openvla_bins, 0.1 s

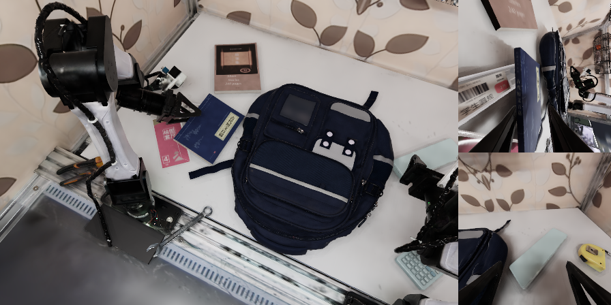R 481 36 681, 37 -64 68, 91 39 -13, 93. L -98 -104 805, 90 21 39, 42 -15 -89, 46. Camera 706, 0 -49 -87

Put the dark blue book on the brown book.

128 128 128 128 128 128 255 128 127 127 125 129 128 55
